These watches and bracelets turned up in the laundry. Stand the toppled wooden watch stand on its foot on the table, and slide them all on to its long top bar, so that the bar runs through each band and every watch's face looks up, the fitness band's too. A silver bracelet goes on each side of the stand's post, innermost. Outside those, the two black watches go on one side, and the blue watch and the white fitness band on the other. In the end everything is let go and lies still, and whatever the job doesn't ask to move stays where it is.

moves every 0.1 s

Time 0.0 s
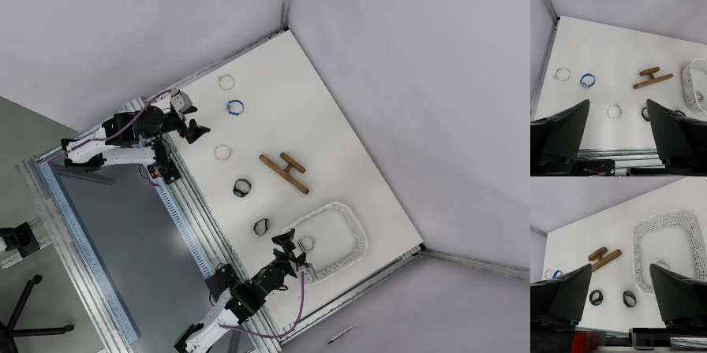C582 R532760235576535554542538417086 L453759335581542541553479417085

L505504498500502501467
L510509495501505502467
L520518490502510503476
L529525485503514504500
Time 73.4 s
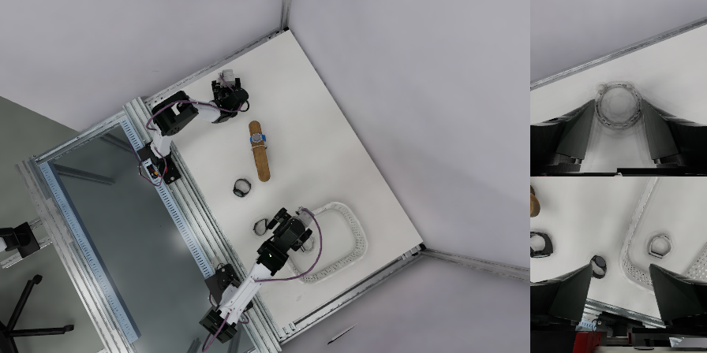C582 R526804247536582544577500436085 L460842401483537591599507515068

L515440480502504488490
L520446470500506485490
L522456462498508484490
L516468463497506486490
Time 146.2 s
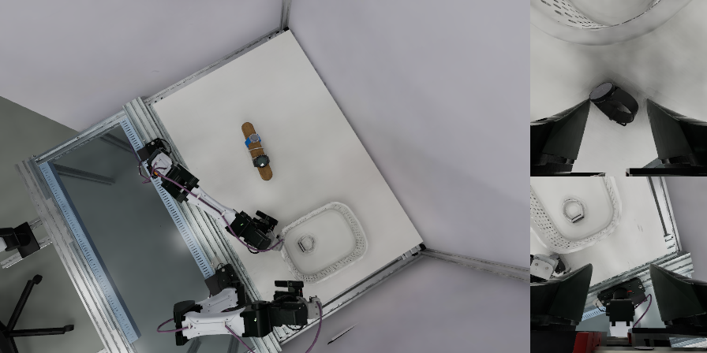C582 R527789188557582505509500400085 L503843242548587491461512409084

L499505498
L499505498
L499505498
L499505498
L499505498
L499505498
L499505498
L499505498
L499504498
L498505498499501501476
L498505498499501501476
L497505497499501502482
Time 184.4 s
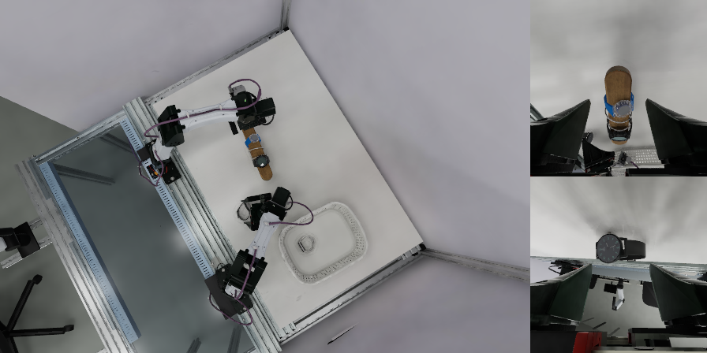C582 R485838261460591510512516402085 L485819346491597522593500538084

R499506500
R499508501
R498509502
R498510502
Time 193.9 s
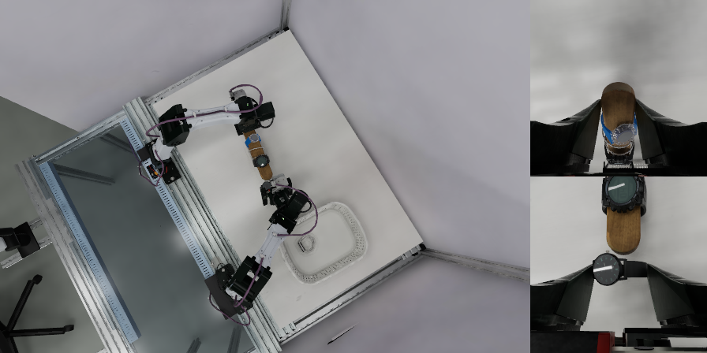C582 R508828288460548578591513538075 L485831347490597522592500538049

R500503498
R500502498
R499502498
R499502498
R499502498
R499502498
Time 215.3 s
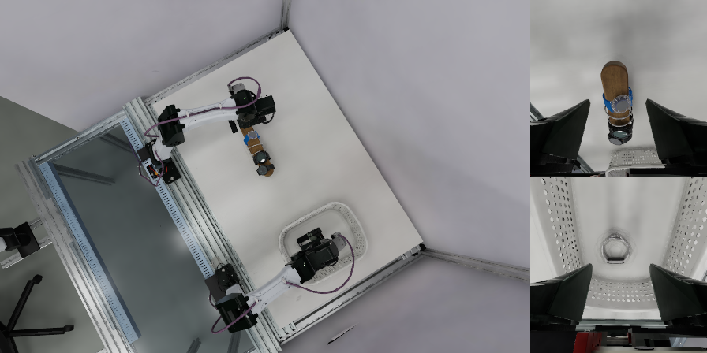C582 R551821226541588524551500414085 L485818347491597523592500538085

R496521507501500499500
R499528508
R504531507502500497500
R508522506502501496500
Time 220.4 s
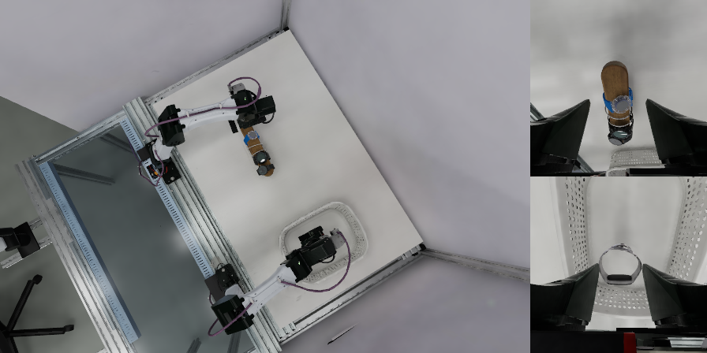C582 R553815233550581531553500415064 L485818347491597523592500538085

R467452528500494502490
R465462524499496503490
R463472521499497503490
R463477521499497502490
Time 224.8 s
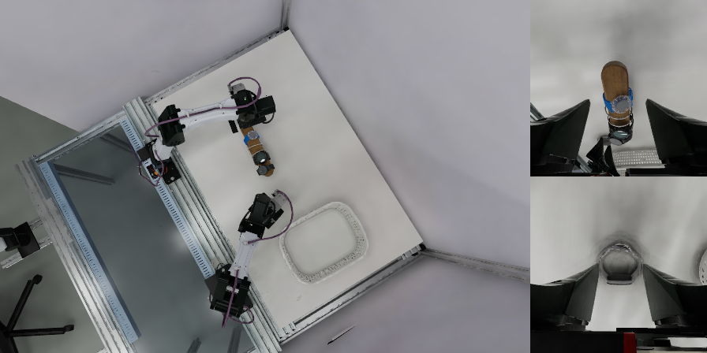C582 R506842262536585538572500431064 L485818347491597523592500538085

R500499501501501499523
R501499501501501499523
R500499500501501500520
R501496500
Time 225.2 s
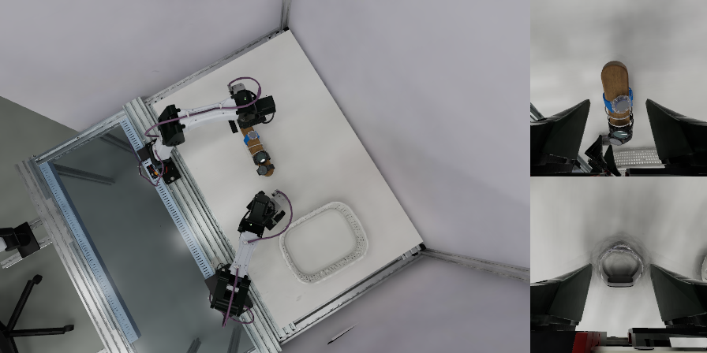C582 R506843263536585538572500431085 L485818347491597523592500538085

R501495499
R501495499
R500495499
R501490501
R502485502
R503471507
R505457513
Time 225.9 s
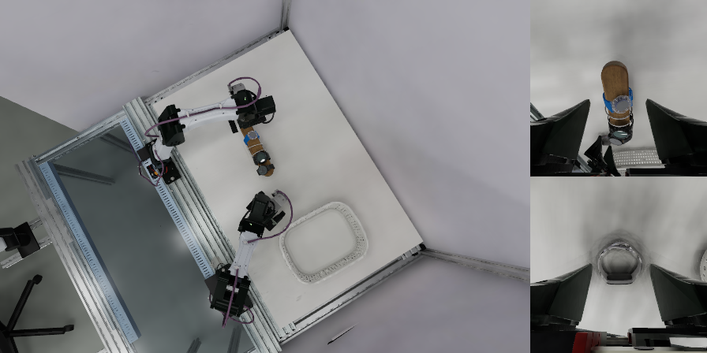C582 R506842263536586536572499431085 L485818347491597523592500538085

R506447518
R505446515
R503459504 L501495495501502500500
R502470495 L502490489503504499500
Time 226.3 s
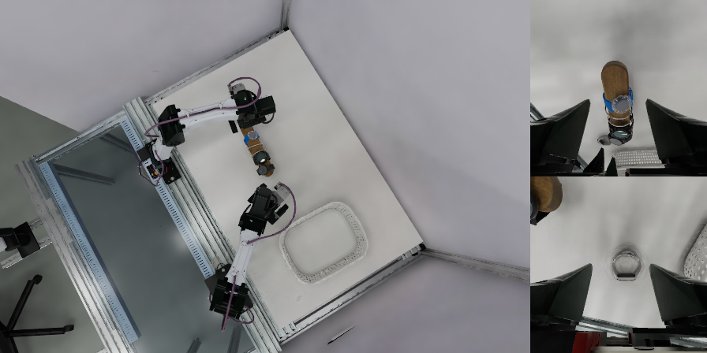C582 R508828269537584540572501431085 L485818347491597523593500538085

R506475480497503501500 L505482477506509499500
R510473471498505500500 L507474469510512498500
R513472471500505499500 L507470473511511497500
R515470468501506499500 L507466476513511494500
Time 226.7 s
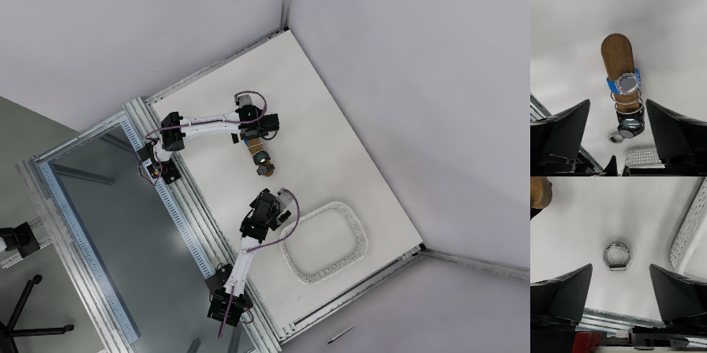C582 R510821263539584538568501427085 L488817334492596527597502524085

R515474463500506499500 L507464480514510493500
R515479459498506500500 L506464481515510492500
R515481455497506500500 L508467478516510492500
R513484453496506501500 L509472474516512492500
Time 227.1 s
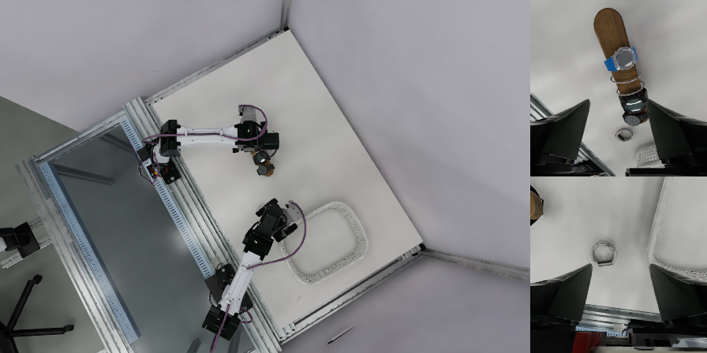C582 R517812253545582537561503421085 L490812325498593537599497511085

R510487454495505502500 L509474476515511492500
R510488454495504502500 L510477477515511491500
R509489454496504502500 L511478478515511491500
R508489457496503502500 L511479480515510490500
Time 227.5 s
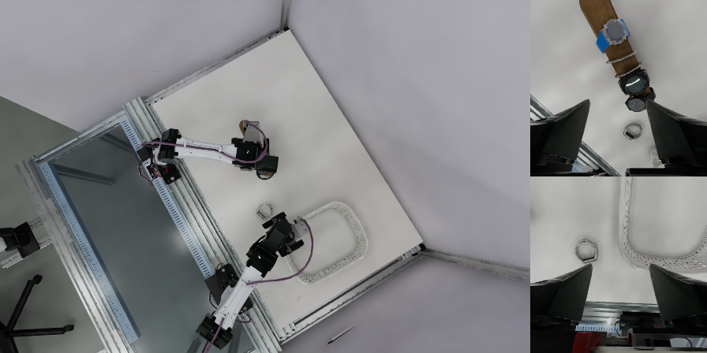C582 R523806240549581531553501415085 L491810313506588547600495496085

R508489457497503502500 L513483477515511490500
R508489457497502503500 L515486476515512490500
R508490461497502503500 L516489478514511490500
R508489461498502503500 L518493475515511490500
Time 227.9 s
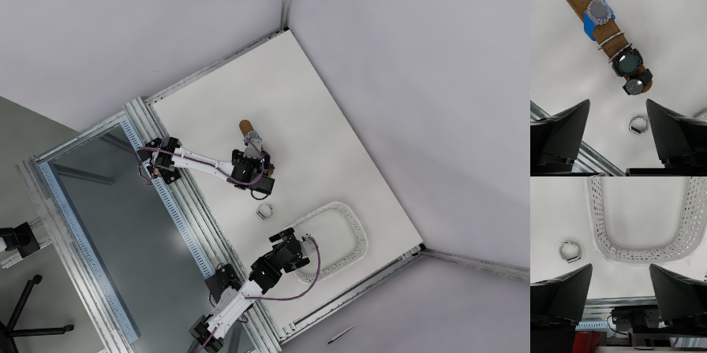C582 R527803227551582525544500410085 L492809303517583554598493481085

R509486463499502502500 L520498474515512491500
R509485466500501501500 L520501476515511492500
R511482466501501500500 L522503472514512491500
R512482466501501500500 L523503470515513490500
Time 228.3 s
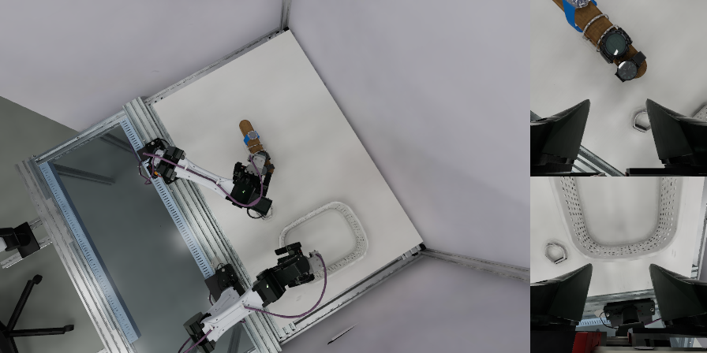C582 R532801214552583520536499407085 L494812292525576560594495467085

R510484471501500500500 L523500473513512489500
R507486479501498500500 L523503471513513489500
R504488488501496499500 L524506470513513489500
R503489492502496499500 L523506472513513490500
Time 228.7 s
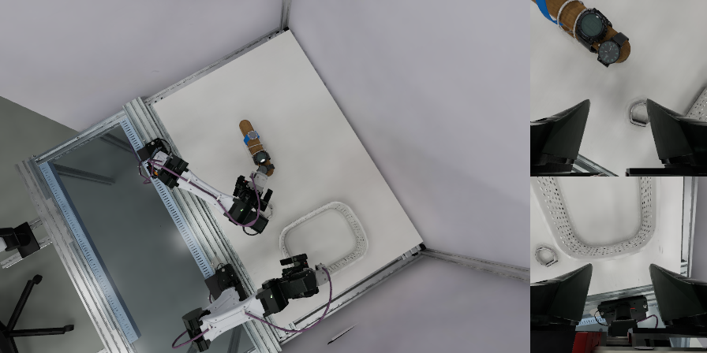C582 R535799207553583517532499405085 L497816283536569563589494455085

R502489496502496499500 L522512472513513491500
R501490500502496499500 L522514470513514491500
R500490503502495499500 L522513471513514491500
R500491504502496499500 L520514474512512492500
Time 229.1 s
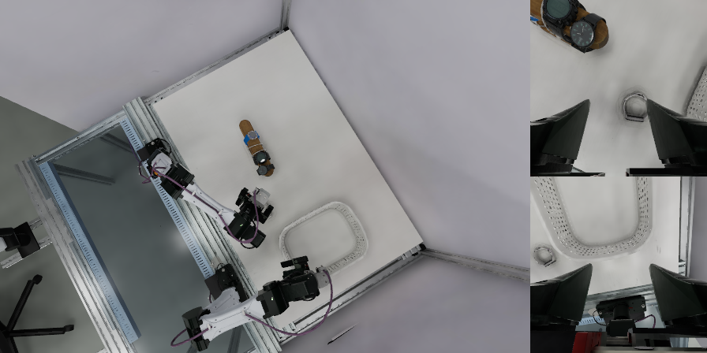C582 R535799205553583517532499405085 L500824272547561564582497442085

R500491503502496499500 L519513479511510492500
R500491503502496499500 L518509484509508492500
R500492503502497499500 L517504487508507492500
R500495502 L516501490507506492500
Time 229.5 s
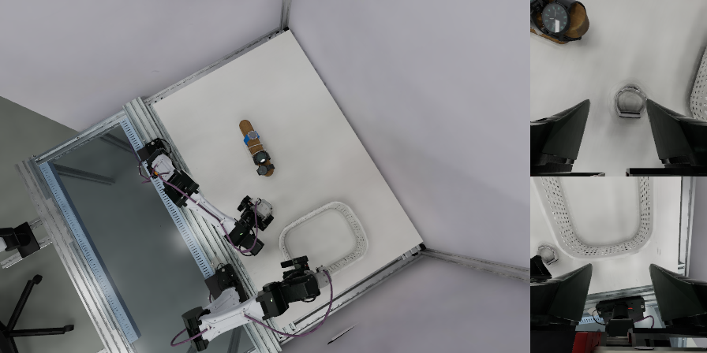C582 R536797206553582520534500406085 L502830266553557563577500436085

R499498501 L514499493506505493500
L512499493506505494500
L511499495506504494500
L510501495506504495500
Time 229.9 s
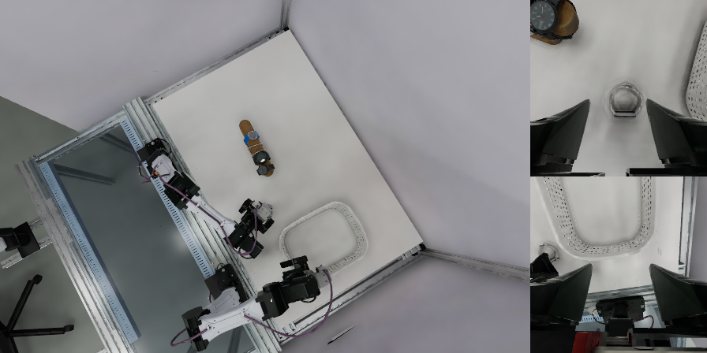C582 R535797206553583521535501406085 L503832263556555562575499433085

L509502495506504495500
L509502496506503495500
L509499498506503495500
L508498500505502496500
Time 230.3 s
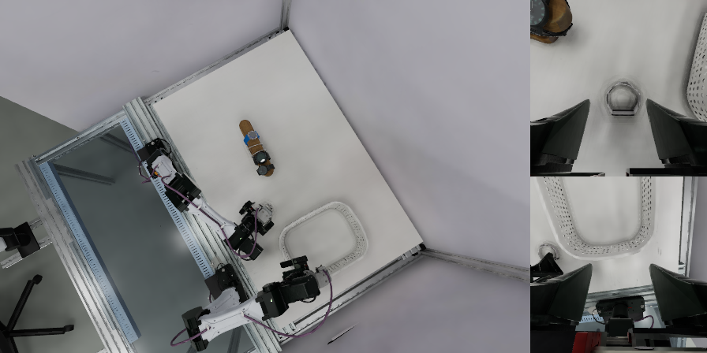C582 R535797206553582521535501406085 L503834262557553562573501432085

L508495501505501496500
L507494502504501496500
L508494502504501495500
L508493501504501495500
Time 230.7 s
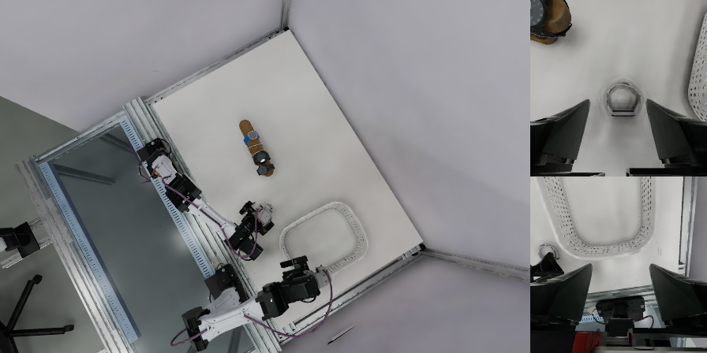C582 R535797206553582521535501406085 L504834262558552562573501431085

L507493501503501496500
L505495501503501497500
L503497500
L502498499
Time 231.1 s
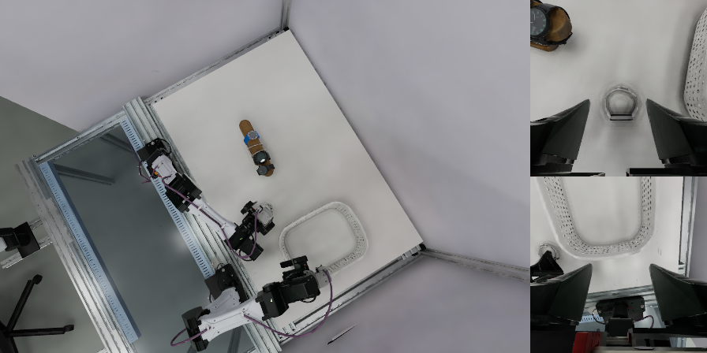C582 R535797206553582521535501406085 L505833263560548563572501431085

hold
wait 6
L502505498498500501500
L504509497
L505516498497500501500
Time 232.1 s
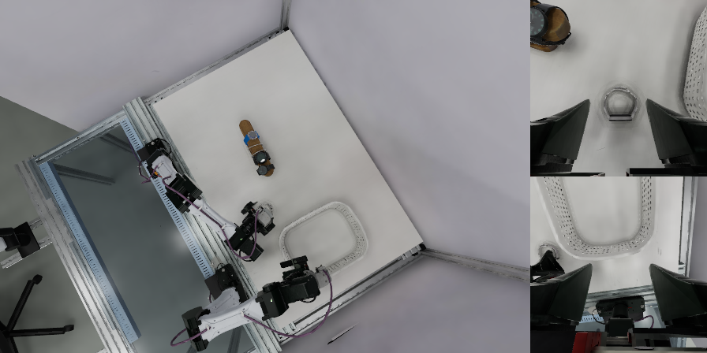C582 R535797206553582521535501406085 L506834262561548563572501430085

L504521498497500501500
L503519498497500501500
L501519500498500502500
L499520503499500503500
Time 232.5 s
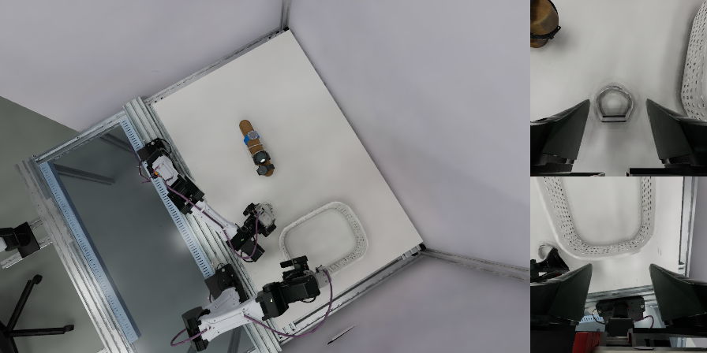C582 R535797206553582521535501406085 L508837260562548562571499430085

L498520504499500504500
L497520505499500504500
L497518505499499504500
L497518506499499504500
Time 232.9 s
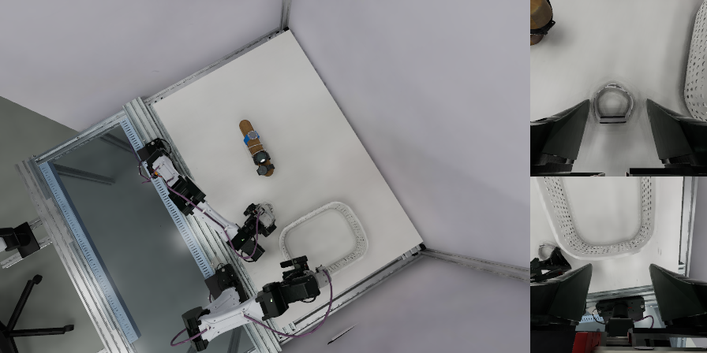C582 R535797206553582521535501406085 L508840260562548562571499430085

L498519506499499503500
L498517506498499503500
L497514507498499503500
L497511507499499503500
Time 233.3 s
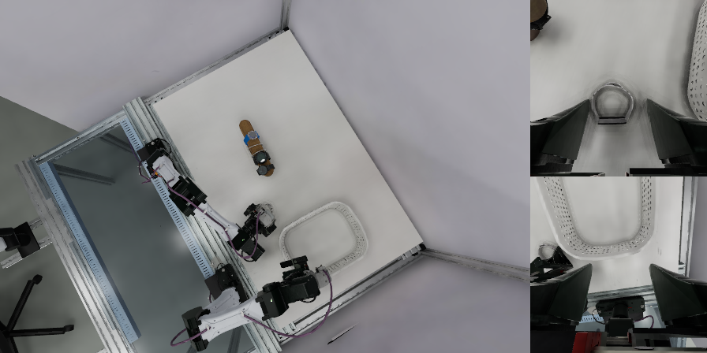C582 R535797206553582521535501406085 L508842260562548562571499430085

L497510507499499504500
L497509507499499504500
L497509507499499504465
L497508506499499503465
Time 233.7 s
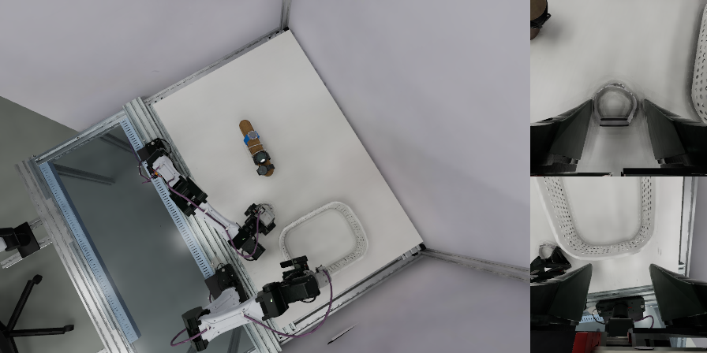C582 R535797206553582521535501406085 L508843261561549562571500430070

L497506504499499503474
L498504502499500502486
L498504502499500502486
L498504502499500502486
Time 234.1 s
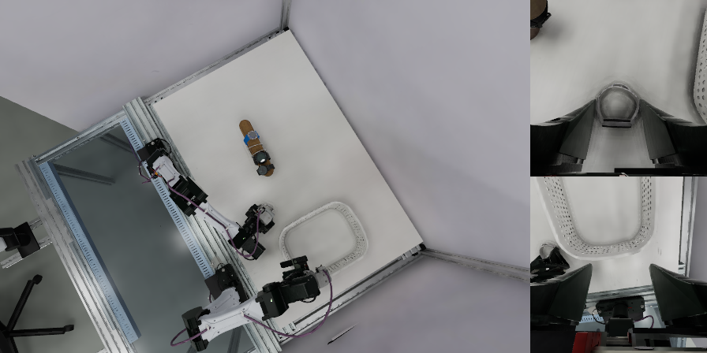C582 R535797206553582521535501406085 L508843261561549562571499430064

L498504502
L498504502
L498504501
L498504502
L498504502
L498504502
L498504502
L498504502
L498504502
L498504502
L498504502
L498504502
L498504501
L498498502
L498493502
L498481502
L498468501
L495456505497498502490
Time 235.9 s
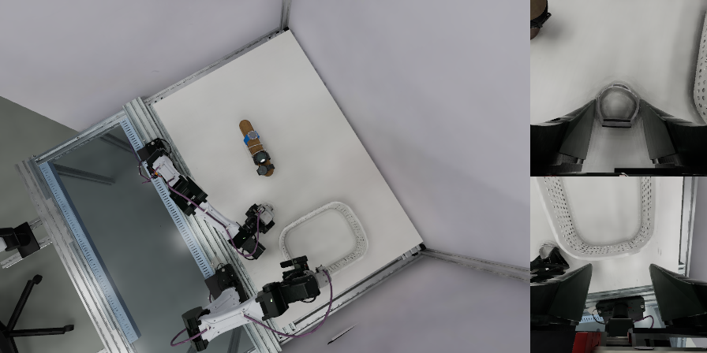C582 R535797206553582521535501406085 L507843262560550562572501430064

L491444508495497502490
L486428514490495500490
L482415517486493497490
L486427513487494495490
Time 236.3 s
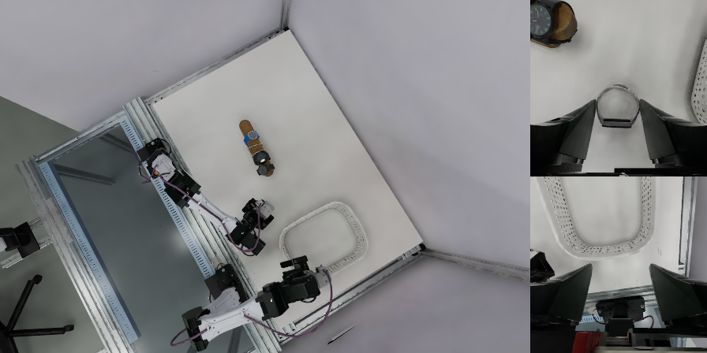C582 R535797206553582521535501406085 L504829266555557561574499433064

L481433520486492496490
L474443526486490500490
L468446536483488502490
L467440542481487502490
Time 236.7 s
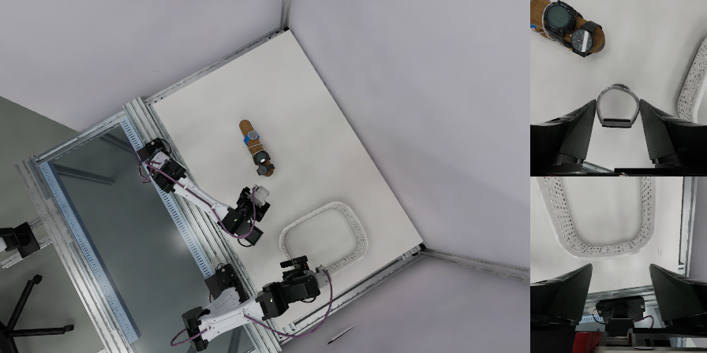C582 R535797206553582521535501406085 L498815274549566557580492441064

L466440546478486501490
L467444547477486501490
L469459544478487502490
L471471541480489503490
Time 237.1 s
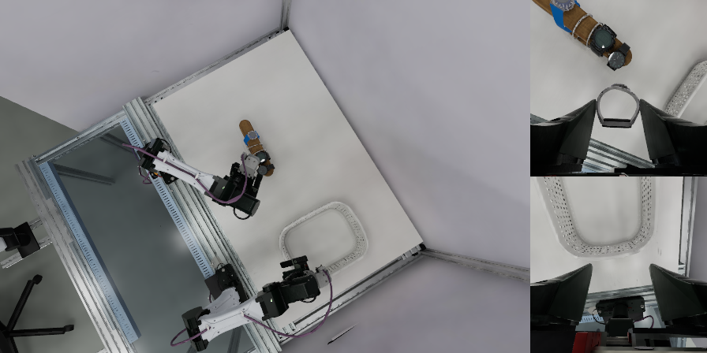C582 R535797206553582521535501406085 L491800291540578548588481457064

L475479532483491503490
L477483530483493503490
L479484531483493502490
L480484531484494501490
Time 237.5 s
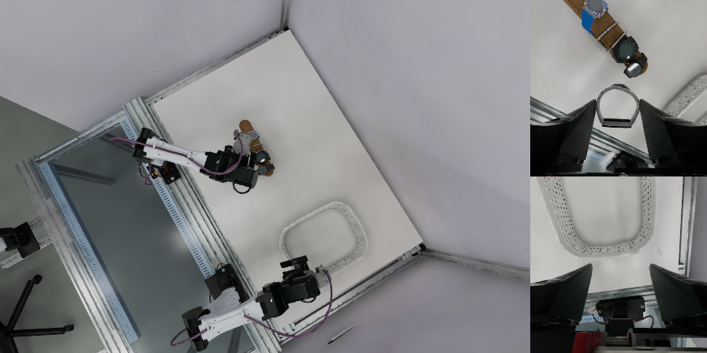C582 R535797206553582521535501406085 L485798304531587539594479472064

L482484533484494500490
L482485532483495500490
L484488529484496500490
L485490530484496500490
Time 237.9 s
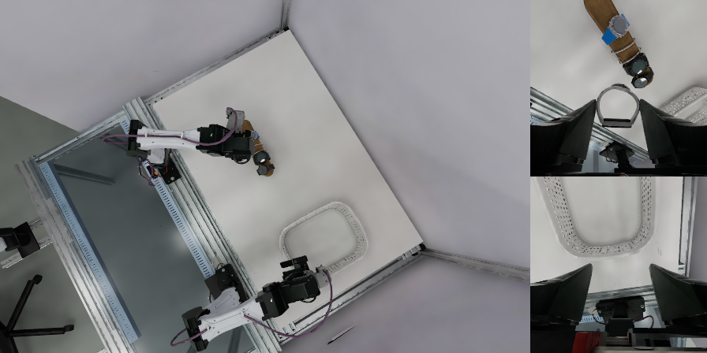C582 R535797206553582521535501406085 L480797317525593528597478487064

L485491529484496500490
L486491527484496500490
L486493529484496500490
L487495529483496500490
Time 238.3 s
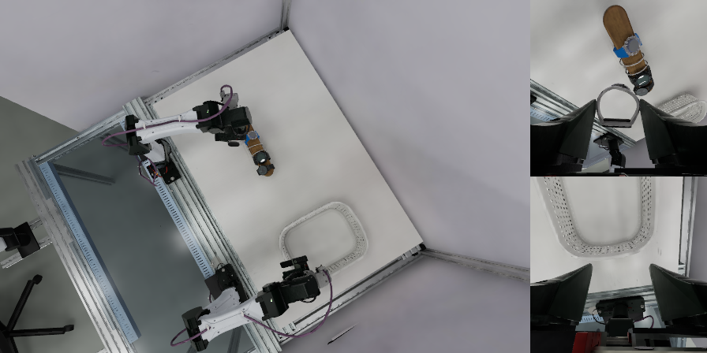C582 R535797206553582521535501406085 L476798330521597515598479500064

L490496526484497499490
L493502527484497500490
L497506527483497500490
L500506525484497499490
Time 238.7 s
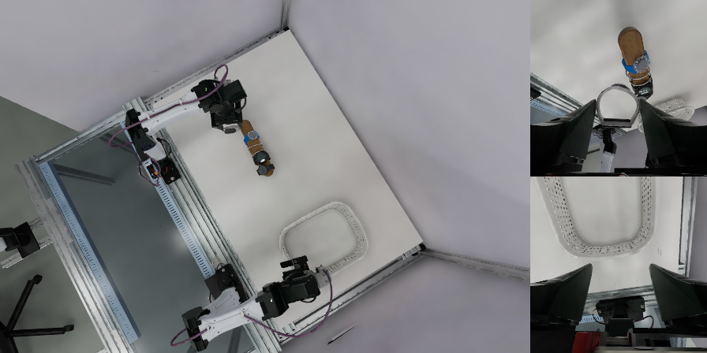C582 R535797206553582521535501406085 L472802342517599501598483513064

L503508526485496498490
L505509525485496498490
L507510525486496497490
L510515526486495498490
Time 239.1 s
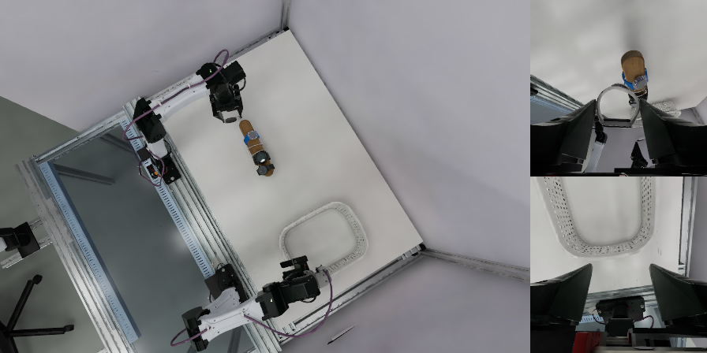C582 R535797206553582521535501406085 L471809352515598488596488523064

L511519524486495498490
L513520524487495497490
L512511515491497496490
L514512515492497496490
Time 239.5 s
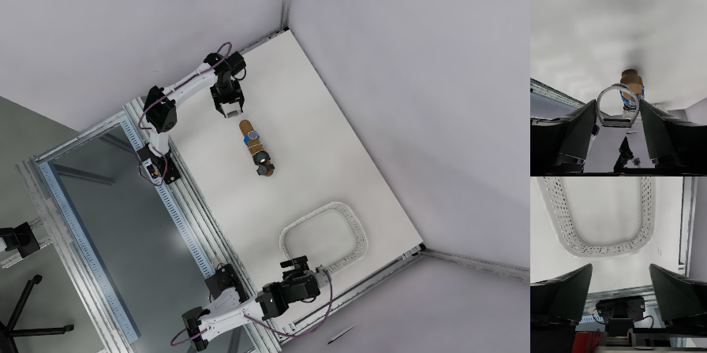C582 R535797206553582521535501406085 L471819360513596475595495532064

L517512515493497495490
L519516518493496495490
L516517517493496496490
L515513512495497496490
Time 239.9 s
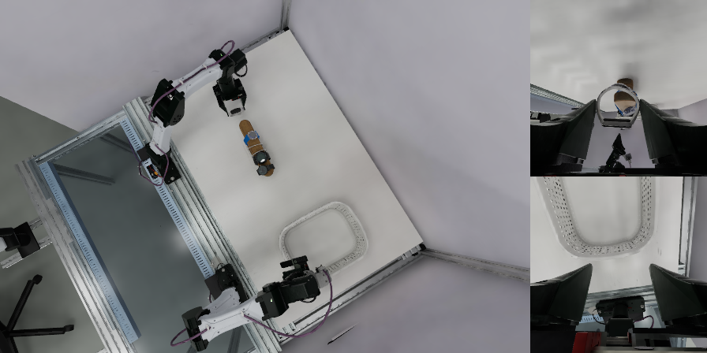C582 R535797206553582521535501406085 L473828364514593467593499536064

L516506508497498496490
L516503505498498495490
L515501504498498495490
L514501504498498496490
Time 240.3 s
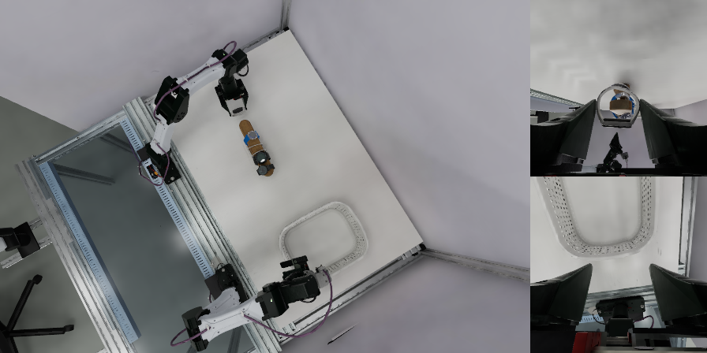C582 R535797206553582521535501406085 L475832365516592465593499537064

L512501504498498497490
L511499503499498497490
L512498502500498497490
L512497500500498496490
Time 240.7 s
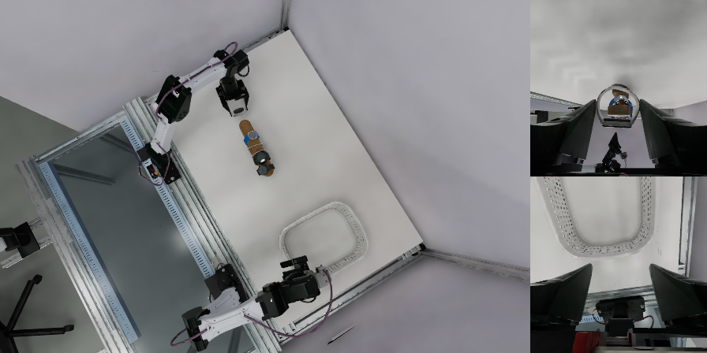C582 R535797206553582521535501406085 L476834366516592464593499538064

L511497498500498497490
L510497497
L508497496
L507495496
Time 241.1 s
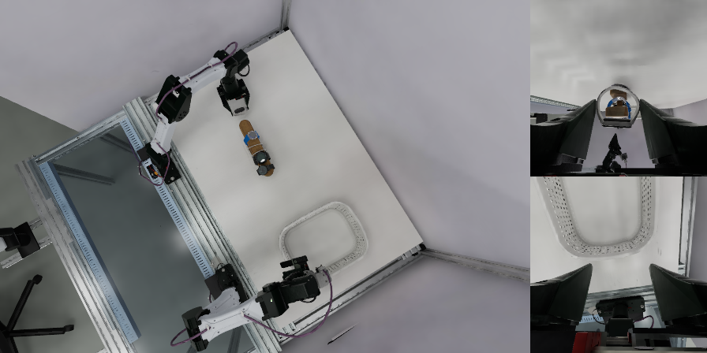C582 R535797206553582521535501406085 L477835367517592465593497538064

L507495495
L507495495
L506495496
L504496497
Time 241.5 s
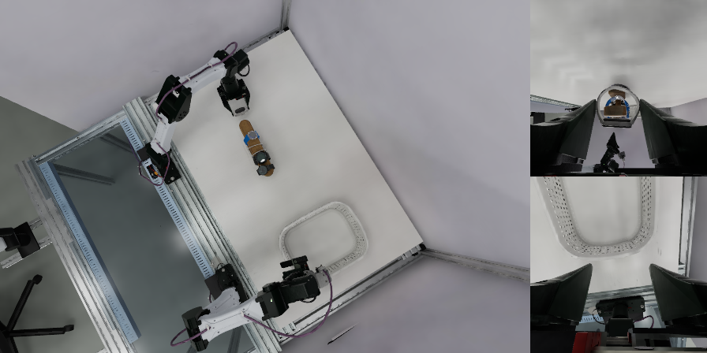C582 R535797206553582521535501406085 L477835366519592464592497540064

L503496498
L502497499
L502497500
L501497500
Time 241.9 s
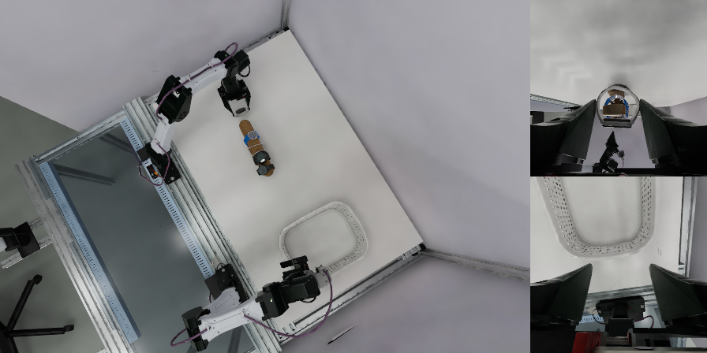C582 R535797206553582521535501406085 L478834366519591464592497540064

L500497501
L500498501
hold
hold
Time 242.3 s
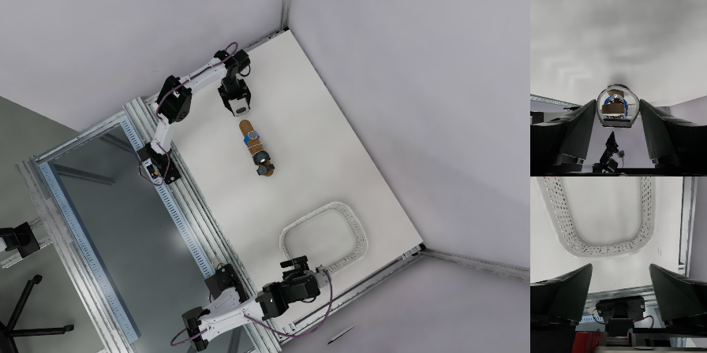C582 R535797206553582521535501406085 L478834366519591464592496540064

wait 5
L499500498
L499500496
L499500491
L499500487500499500490
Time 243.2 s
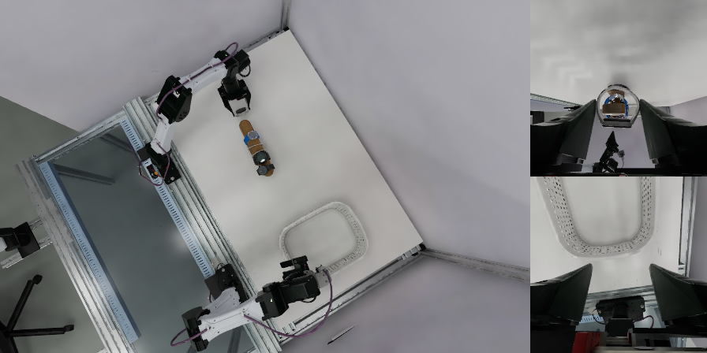C582 R535797206553582521535501406085 L478834365518591463592498540064

L499499487
L500496489
L502492493503497497490
L502491492503497496490
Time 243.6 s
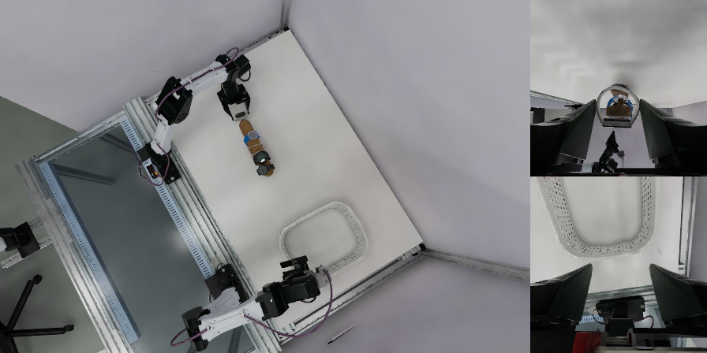C582 R535797206553582521535501406085 L477835361516591462591500540064

L502492493502497496490
L503494493502498496490
L503495493502498497490
L503495495502499497490
